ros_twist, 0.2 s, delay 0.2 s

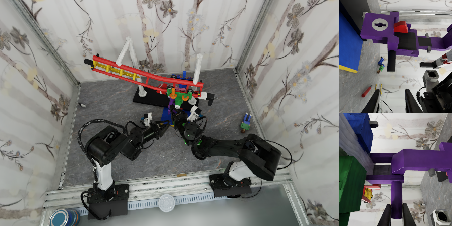R 318 -49 239, 94 35 3, 4 0 -100, 15. L 293 -21 127, 45 -89 0, -1 -1 100, 33. Camera -129 -4 961, 50 -3 -86, -10 -99 -2

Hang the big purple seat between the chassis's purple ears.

right_twist: {linear: {x: -0.017, y: 0.002, z: 0.002}, angular: {x: 0.00, y: 0.02, z: 0.01}}
right_gripper: {position: 0.010}
left_twist: {linear: {x: 0.000, y: 0.000, z: 0.000}, angular: {x: 0.00, y: 0.00, z: 0.00}}
left_gripper: {position: 0.034}
